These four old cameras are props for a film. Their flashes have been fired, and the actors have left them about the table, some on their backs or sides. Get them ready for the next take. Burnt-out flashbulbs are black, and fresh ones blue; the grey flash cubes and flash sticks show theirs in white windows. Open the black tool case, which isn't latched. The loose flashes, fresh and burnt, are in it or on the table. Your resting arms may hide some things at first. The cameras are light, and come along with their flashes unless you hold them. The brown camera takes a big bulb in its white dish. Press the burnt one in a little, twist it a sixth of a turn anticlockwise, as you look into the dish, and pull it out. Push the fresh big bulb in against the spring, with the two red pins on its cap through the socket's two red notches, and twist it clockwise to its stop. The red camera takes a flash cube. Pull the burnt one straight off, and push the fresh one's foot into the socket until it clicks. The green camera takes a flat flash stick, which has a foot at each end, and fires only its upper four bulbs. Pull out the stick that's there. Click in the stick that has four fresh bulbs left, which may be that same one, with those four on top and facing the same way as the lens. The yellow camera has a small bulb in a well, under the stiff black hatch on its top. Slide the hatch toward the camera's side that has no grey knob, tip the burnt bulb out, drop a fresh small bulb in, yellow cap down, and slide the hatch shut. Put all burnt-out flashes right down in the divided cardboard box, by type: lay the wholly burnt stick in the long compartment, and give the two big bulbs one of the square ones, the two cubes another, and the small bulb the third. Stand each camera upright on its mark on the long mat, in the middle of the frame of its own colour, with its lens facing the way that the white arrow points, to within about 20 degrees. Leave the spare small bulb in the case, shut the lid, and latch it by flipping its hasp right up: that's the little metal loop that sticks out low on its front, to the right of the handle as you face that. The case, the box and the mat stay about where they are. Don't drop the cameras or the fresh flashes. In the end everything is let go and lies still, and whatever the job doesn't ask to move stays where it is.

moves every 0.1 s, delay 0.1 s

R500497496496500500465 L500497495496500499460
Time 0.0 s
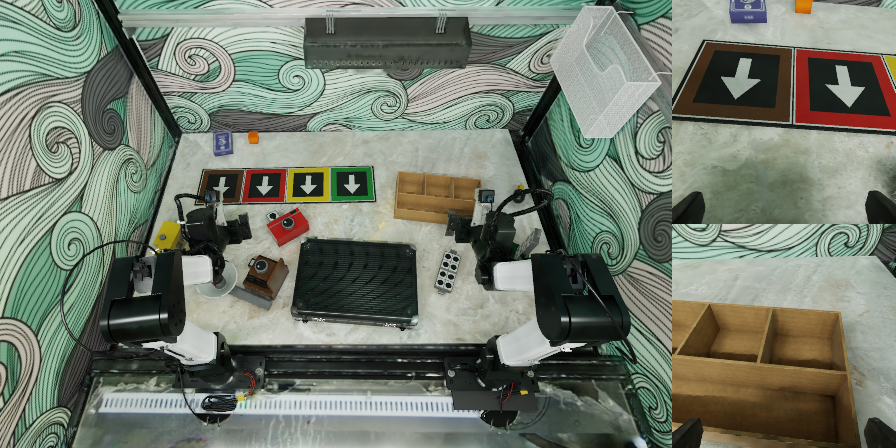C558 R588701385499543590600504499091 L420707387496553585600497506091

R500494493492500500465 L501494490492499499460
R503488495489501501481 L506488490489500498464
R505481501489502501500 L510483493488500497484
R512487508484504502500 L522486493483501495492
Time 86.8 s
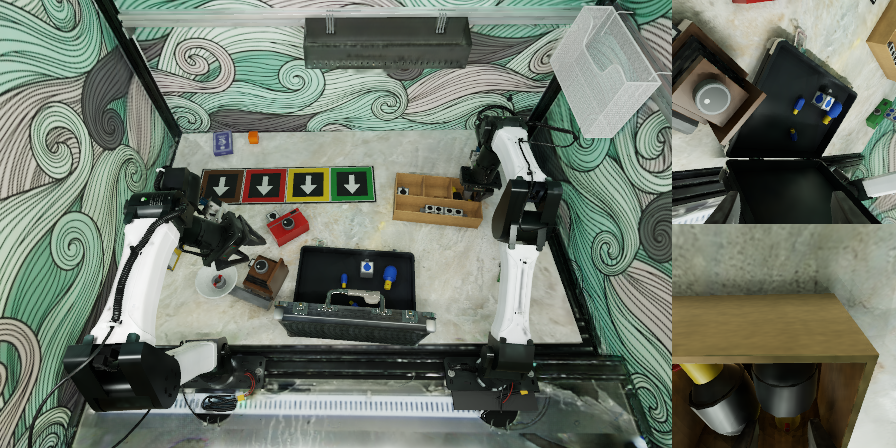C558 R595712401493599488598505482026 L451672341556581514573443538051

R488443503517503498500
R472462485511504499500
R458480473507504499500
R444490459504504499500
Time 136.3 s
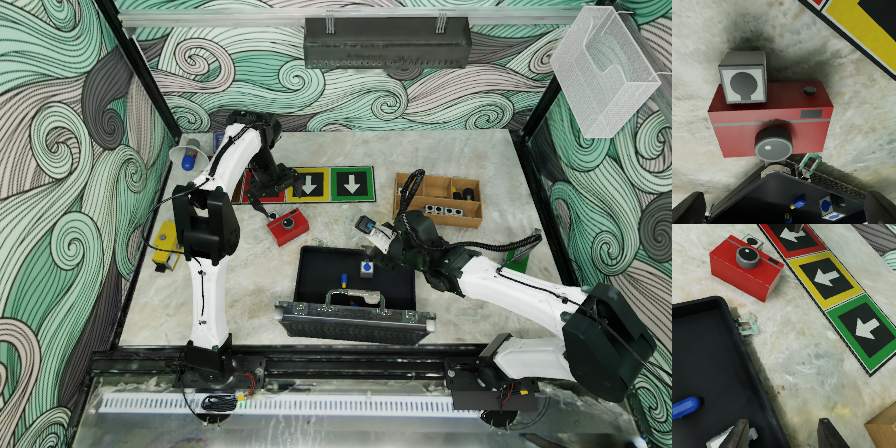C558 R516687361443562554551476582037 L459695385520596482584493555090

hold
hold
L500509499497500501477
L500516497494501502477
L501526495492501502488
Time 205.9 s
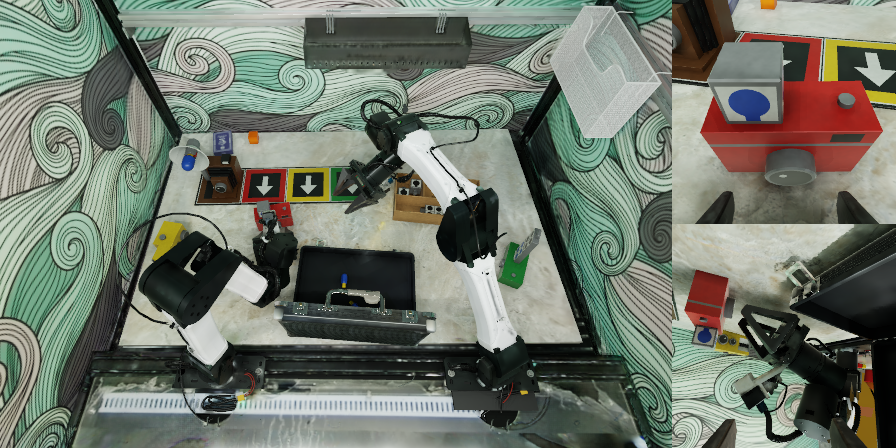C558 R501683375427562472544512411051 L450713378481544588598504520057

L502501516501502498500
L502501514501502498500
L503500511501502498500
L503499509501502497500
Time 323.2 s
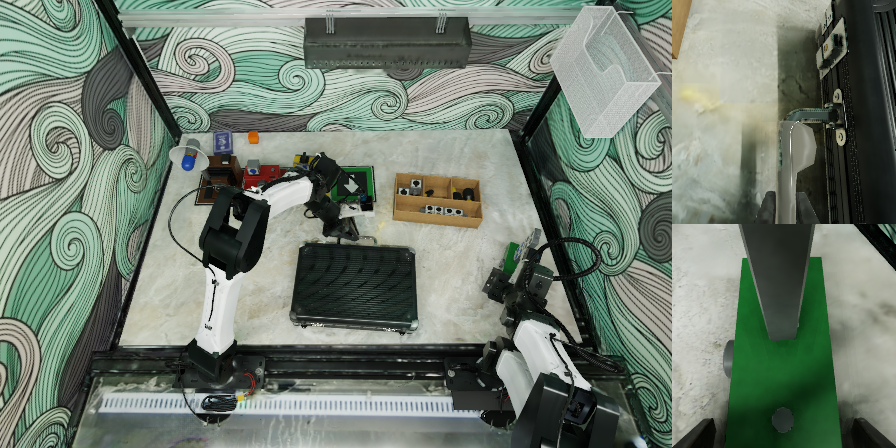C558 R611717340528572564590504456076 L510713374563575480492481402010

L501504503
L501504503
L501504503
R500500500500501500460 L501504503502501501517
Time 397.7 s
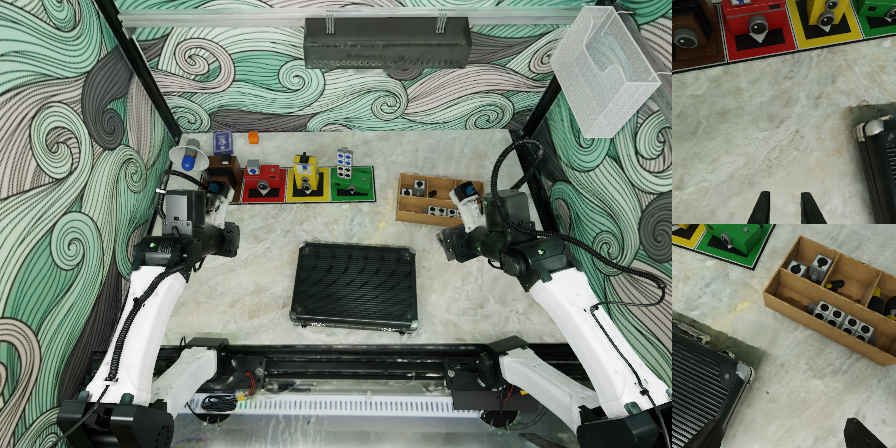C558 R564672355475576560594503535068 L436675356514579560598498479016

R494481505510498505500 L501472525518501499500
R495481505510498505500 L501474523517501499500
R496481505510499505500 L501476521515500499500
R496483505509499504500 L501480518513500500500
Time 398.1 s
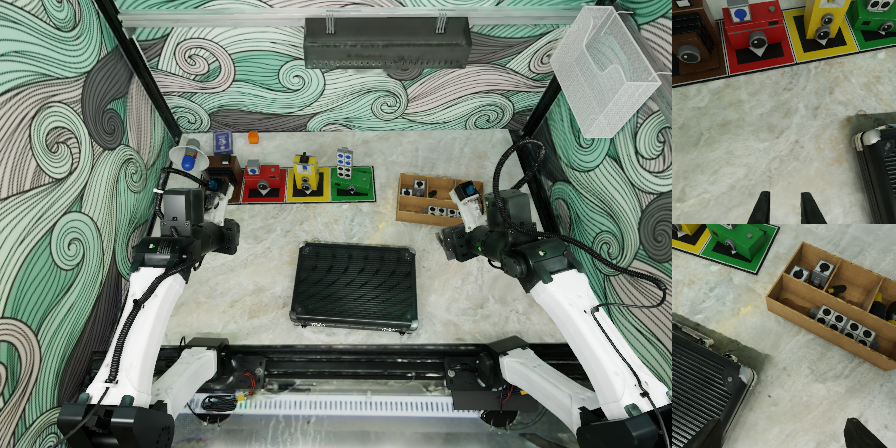C558 R564671355473574561593504536068 L436672358515575565598499478016

R498489504506500502500 L500484515510500500500
R499495503 L500488511508500500500
L500492508505500500500
L500495505503500500500
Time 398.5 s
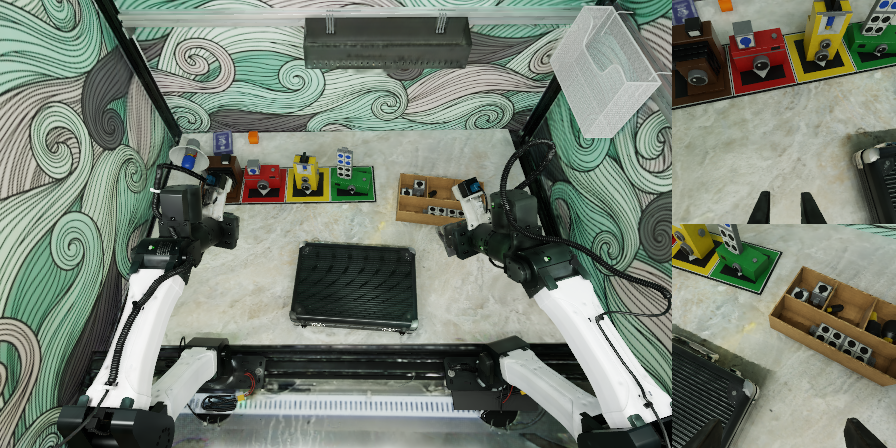C558 R563667356471569566593504537068 L436669362516569570598500478016

L500498502
hold
hold
hold
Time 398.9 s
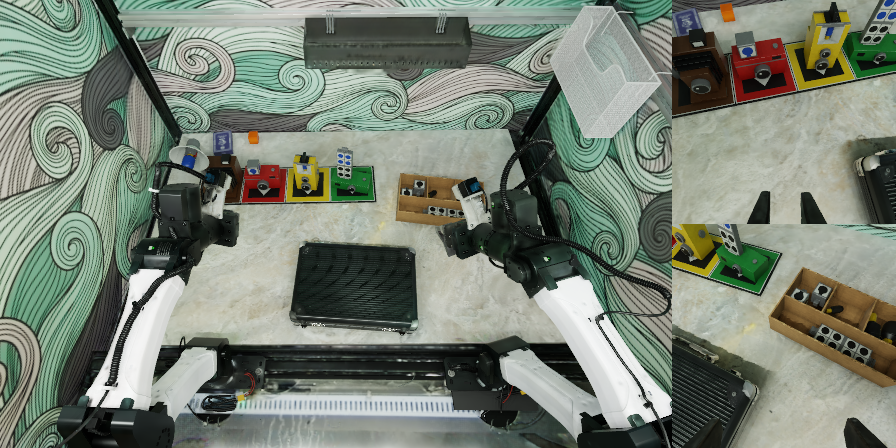C558 R563667356471569566593504537068 L436668363516567572598501478016

L500501499499500500540
L500501499499500500540
L500501499499500500533
L500501499499500500513
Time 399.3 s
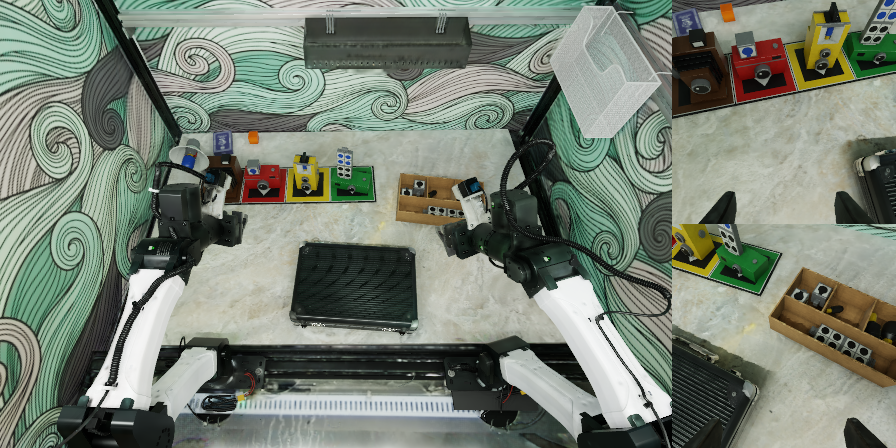C558 R563667356471569566593504537068 L436668363516567572598501478058

L500501499499500500506
hold
hold
hold
hold
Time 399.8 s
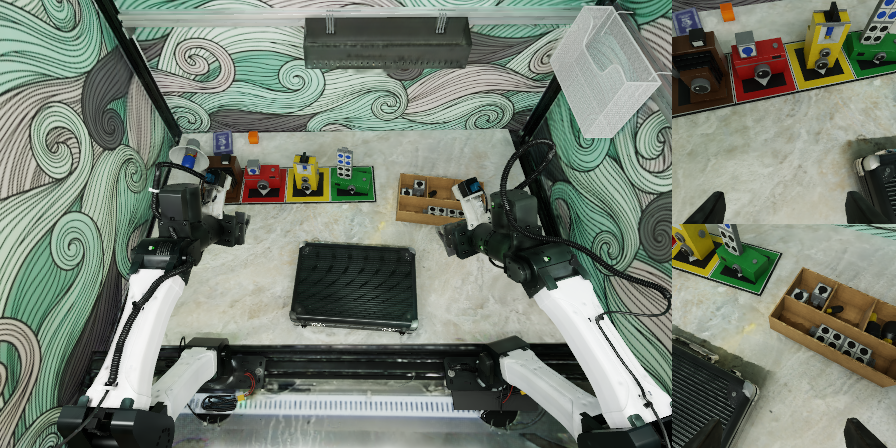C558 R563667356471569566593504537068 L436668363516568572598501478067

hold
hold
hold
hold
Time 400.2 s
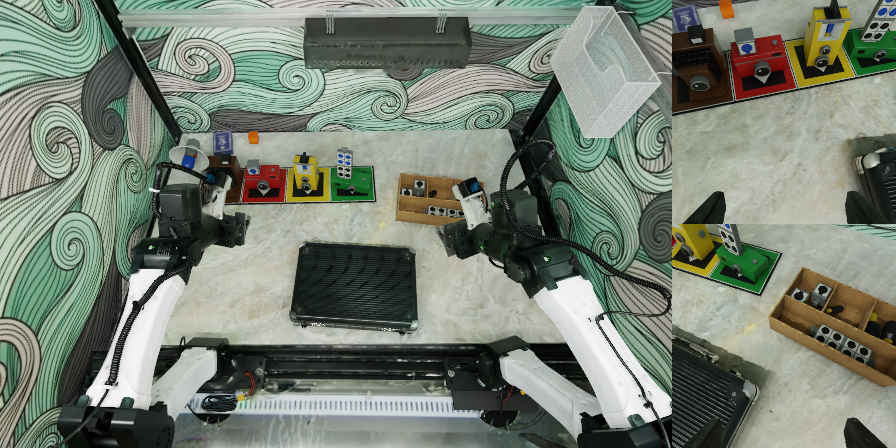C558 R563667356471569566593504537068 L436668362516568571598501478067

hold
hold
hold
hold
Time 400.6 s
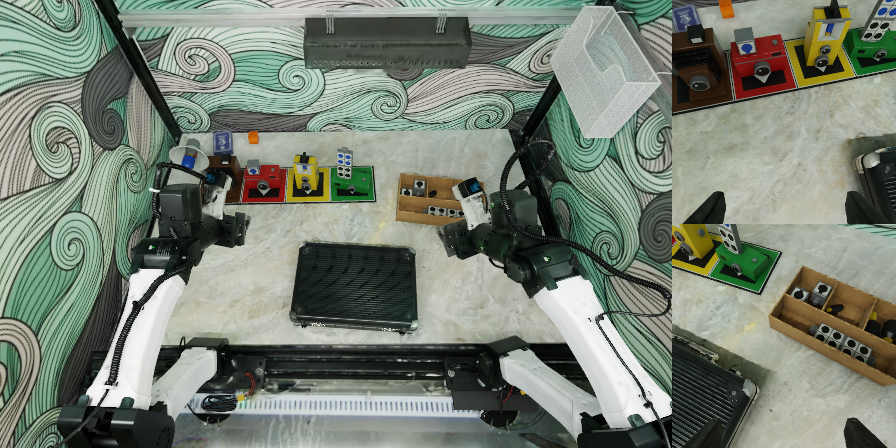C558 R563667356471569566593504537068 L436668362516568571598501478067

hold
hold
hold
hold
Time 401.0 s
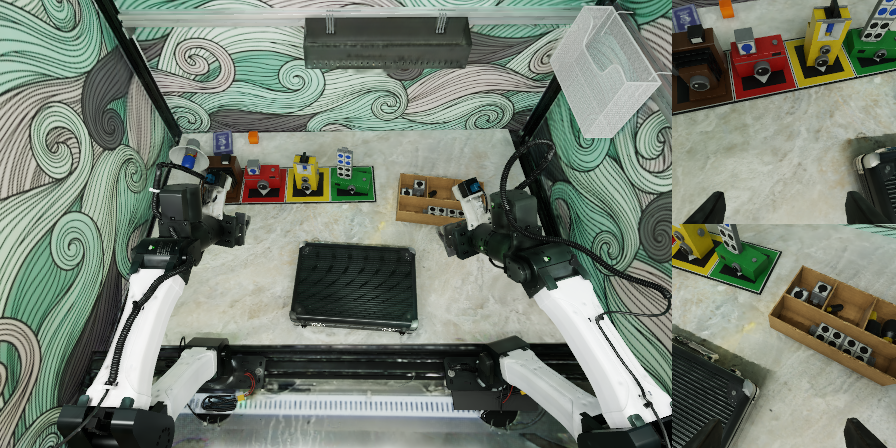C558 R563667356471569566593504537068 L436668362516568571598501478067

hold
hold
hold
hold
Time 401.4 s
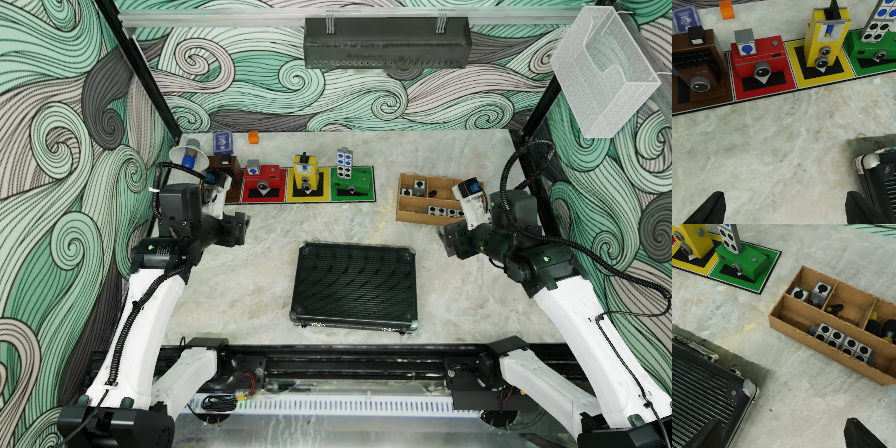C558 R563667356471569566593504537068 L436668362516568571598501478067

done
